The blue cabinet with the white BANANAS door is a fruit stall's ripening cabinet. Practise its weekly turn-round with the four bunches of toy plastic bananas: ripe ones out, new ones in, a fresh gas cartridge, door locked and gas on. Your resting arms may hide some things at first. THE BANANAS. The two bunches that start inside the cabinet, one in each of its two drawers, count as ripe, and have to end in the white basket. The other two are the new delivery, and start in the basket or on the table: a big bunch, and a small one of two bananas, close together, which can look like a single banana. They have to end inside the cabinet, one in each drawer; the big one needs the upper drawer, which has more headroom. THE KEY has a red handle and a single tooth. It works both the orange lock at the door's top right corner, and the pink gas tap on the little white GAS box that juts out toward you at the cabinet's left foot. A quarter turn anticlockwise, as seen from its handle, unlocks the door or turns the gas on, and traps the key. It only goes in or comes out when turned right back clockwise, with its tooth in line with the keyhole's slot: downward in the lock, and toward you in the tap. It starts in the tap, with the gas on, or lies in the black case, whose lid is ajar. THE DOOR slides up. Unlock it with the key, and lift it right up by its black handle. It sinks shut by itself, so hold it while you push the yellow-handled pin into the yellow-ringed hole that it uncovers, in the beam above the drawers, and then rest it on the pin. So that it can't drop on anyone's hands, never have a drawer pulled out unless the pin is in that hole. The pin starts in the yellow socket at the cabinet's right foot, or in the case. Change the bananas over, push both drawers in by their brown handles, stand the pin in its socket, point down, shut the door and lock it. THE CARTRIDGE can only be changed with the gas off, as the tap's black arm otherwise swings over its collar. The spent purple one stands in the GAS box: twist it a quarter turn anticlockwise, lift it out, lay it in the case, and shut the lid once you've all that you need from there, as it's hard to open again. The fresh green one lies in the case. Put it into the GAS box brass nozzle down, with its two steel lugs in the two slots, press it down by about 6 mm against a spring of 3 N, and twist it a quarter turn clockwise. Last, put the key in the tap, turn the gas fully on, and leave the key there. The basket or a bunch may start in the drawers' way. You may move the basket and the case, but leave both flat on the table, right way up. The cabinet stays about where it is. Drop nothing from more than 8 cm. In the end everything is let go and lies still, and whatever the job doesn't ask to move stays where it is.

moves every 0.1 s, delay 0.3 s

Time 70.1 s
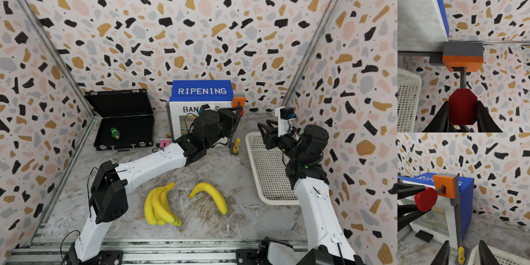C550 R554624367462515591592500539036 L545617374571503570499400504033

L500501507
L500501508
L500501509
L500501506
L500501503
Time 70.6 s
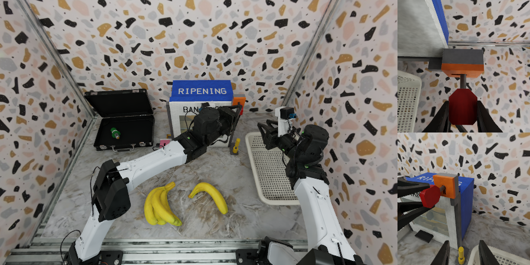C550 R554624367462515591592500539036 L545617377571503570500400505033

L500501503
L500501503
L500501503
L500500503
L500501503
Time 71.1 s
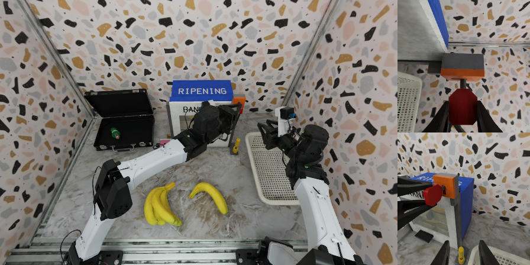C550 R554624367462515591592500539036 L545617378571504570500400505033

L500501503
L500501503
L500501503
L500501503
L500500503
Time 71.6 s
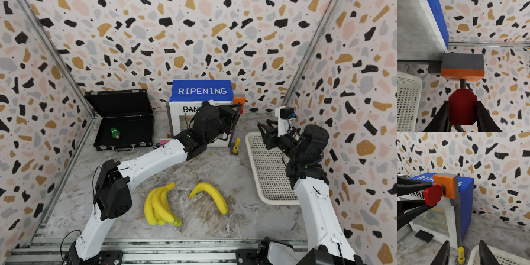C550 R554624367462515591592500539036 L545617378571504570501400505033

L500501503
L500501503
L500501503501500499534
L500500503501500499534
L500501503501500499529
hold
L502499497
L502499496
L502500496
L502500496
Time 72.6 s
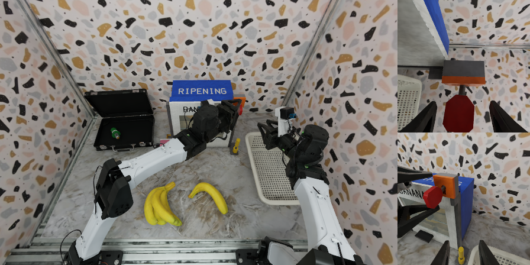C550 R554624367462515591592500539036 L545617380571503571500400505066

L502501496
L502501496
L502501496
L502501496
L502501496
L502501496
L502501496
L492501486
L481502476
L479498477
L473487477503499504529
L471490479506498508529
L471501485507496515515
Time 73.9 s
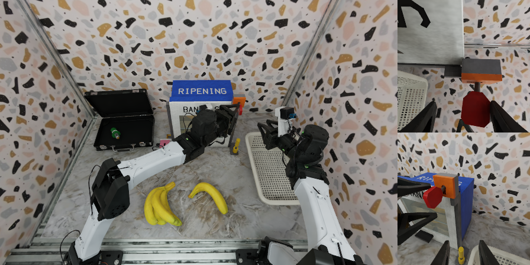C550 R554624367462515591592500539036 L542623378571506570502400507066

L474504493509496518500
L477507500510495521500
L476516501508494524500
L475520502507494525500
L473519503508493526500
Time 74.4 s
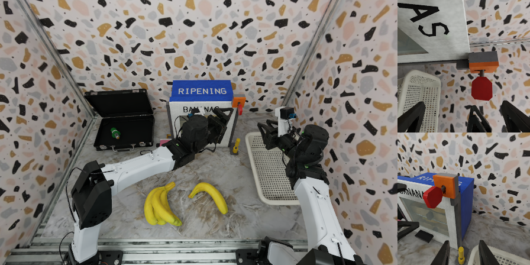C550 R554624367462515591592500539036 L535626373569512571516401500095

R493498498501504500500 L472517503508493526500
R486496497503507500500 L471516503508493526500
R477493495505513501500 L471516503508493526500
R476491493507518502500 L471516504508493526500
R478489494508523502500 L470516504508493526500
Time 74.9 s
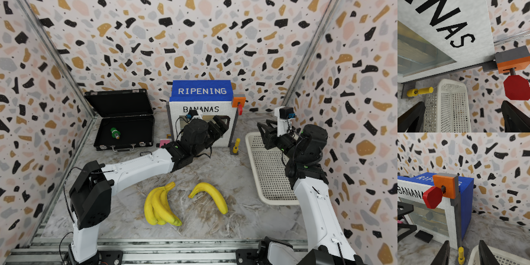C550 R553624368463515592593500538036 L529638374561524576545411493095

R483489496508527503500 L470517504508493526500
R488489501508529503500 L470519504508493526500
R491489504508530504500 L471520504508492527500
R504492510506525503500 L471520505508492527500
R513496515504520503500 L472522505508492527500
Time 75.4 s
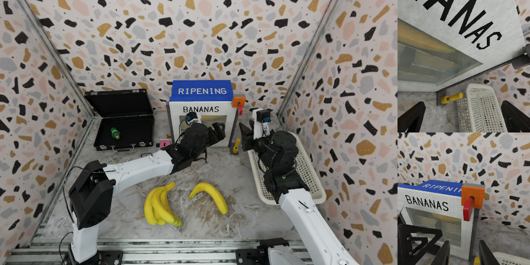C550 R536620366474508596596497526036 L521647377549533581569429487095

R519493517504514502500 L472527505507492528500
R513488516505509503500 L473530505507492528500
R509485511505506503500 L475531506507493528500
R507486506505504503500 L475534506507493528500
R506487502504503502500 L475534506507493528500
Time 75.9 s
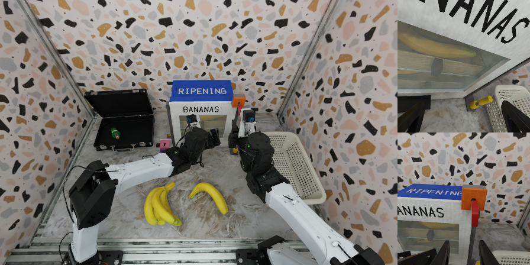C550 R533622371494506600600496506036 L512654379534536587587453485095

R505489501504502502500 L475533505507492528500
R505490501503502502500 L478534506507493524500
R505491501503502502500 L480533506506493520500
R505491501503502502500 L483532506504494516500
R505491501503502502500 L485525505503495512500
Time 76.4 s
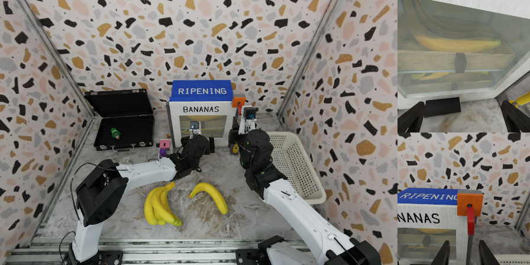C550 R534620373497504600600497504036 L504664382519535592598483487095

R505492501503502502500 L487520504503496508500
R505492501502501502500 L488517504502496505500
R505492501 L490517503501496503500
R504493501 L491515501500496503500
R503493501 L491514500500496503500
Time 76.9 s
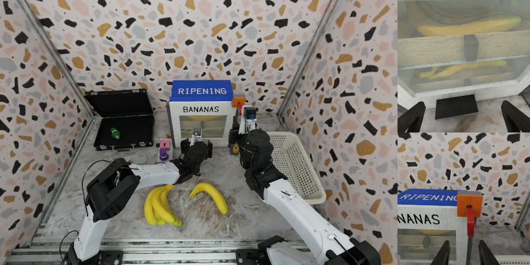C550 R534620373497503600600497503036 L501673384511533594599499488095

R502493501 L491515500499496503500
R502493501 L491517501499497503500
R502493501 L491519501499497503500
R502493500 L491517501499497502500
R502493501 L491514500499497502500
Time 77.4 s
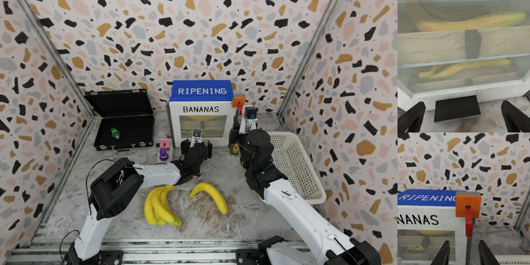C550 R535620373497503600600497503036 L501676385511532594599500489095

R502494500 L491511499499497502500
R502496500 L492510498499497502500
R502496500 L492511498498497503500
R502496500 L491511498498497503500
R502496500 L491511498498497503500
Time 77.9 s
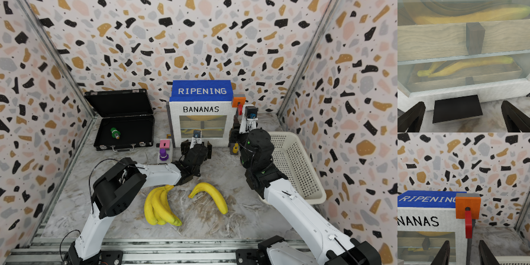C550 R535619373497502600600498503036 L501678386510531594599500489095

R502496500 L491511498498497503500
R502496500 L491512497498497503500
R502497500 L491512498498497503500
R502497500 L492510498498498503500
R501498500 L493509498499498502500
L493509498499498502500
L494508499499498502500
L494506499499498502500
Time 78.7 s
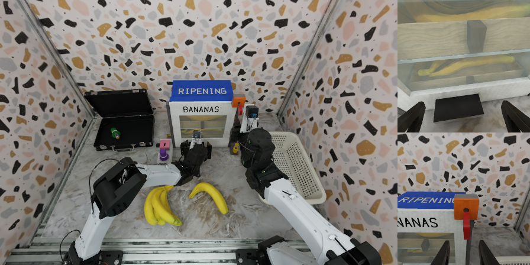C550 R535618373498502600600498502036 L500678386510531594599500490095

L494506499499498502500
L494506499499498502500
L494506499499498502500
L495506499
L495506499
L496505499
L496505499
L496505499
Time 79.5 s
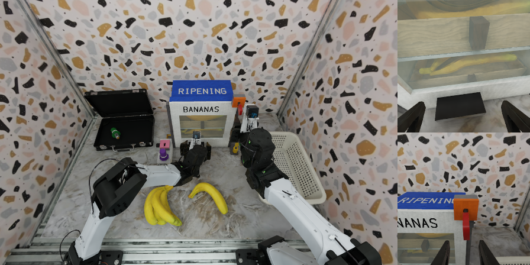C550 R535618373498502600600498502036 L499679386509532594600501490095

L497505499
L497505499
L497504499
L497504499
L497505500
L497504499
L497504499
L497504499
L497504499
L497505499
L498504500
L499503500
L499503500
L499502500
L499502500
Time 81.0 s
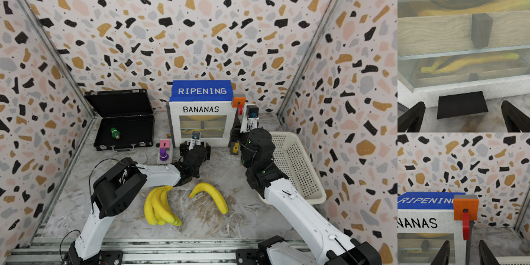C550 R535618373498502600600498502036 L499680386508532594600502491095

L499502500
L499502500
L499502500
R501500509 L499502500
R501500517 L499502500
R501501518
R498506519
R497508517
R496507515
R496507514
R496507512
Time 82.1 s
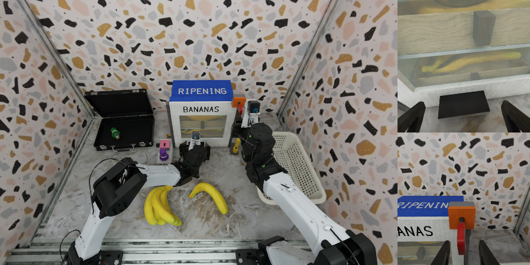C550 R537616378499500600600499501036 L498680386507533594600502491095

R497507513
R497507512
R497507509
R497507506
R497507504499499499471
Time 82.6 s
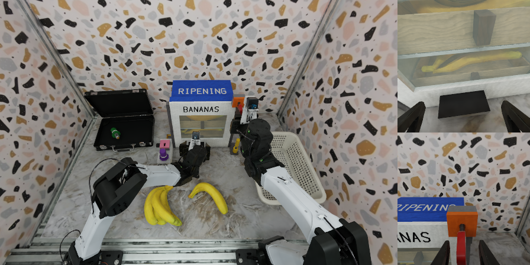C550 R537616382499500600600499501036 L498680386507533594600502491095

R497507504499500499471
R498507504499500499487
R499507503
R499507503
R499507503
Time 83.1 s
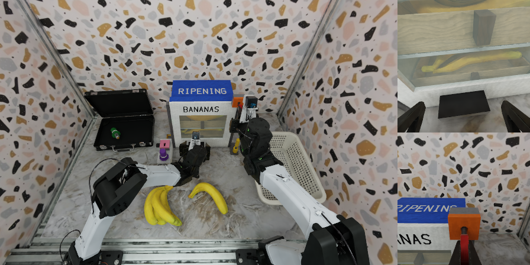C550 R536616383498500600600499502009 L498680386507533594600502491095

R499506504
R498505506
R499505506499500491500
R499505506499500483500
R499505505499500477500
R499505505499501473500
R499505505499501463500
R499505505500501454500
